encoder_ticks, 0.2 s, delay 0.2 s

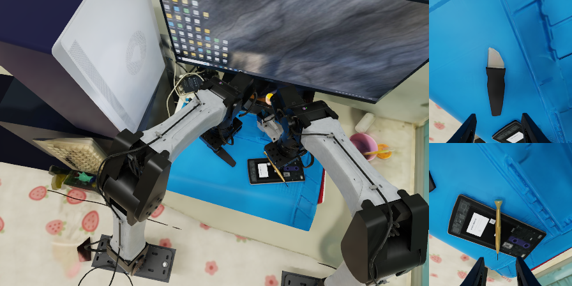R joints 26 109 87 -67 0 -15, 321 -92 81, 1 0 -100, 66 -75 0, 37. L joints -26 115 93 -67 0 -83, 345 80 70, 1 0 -100, 83 -55 1, 52. Camera 43 39 807, 37 7 -93, 19 -98 0
2349,3288,3033,1285,2050,1876,37,1748,3357,3102,1288,2050,1103,52

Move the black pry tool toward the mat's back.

2348,3294,3038,1272,2048,1874,36,1746,3359,3100,1278,2048,1100,52
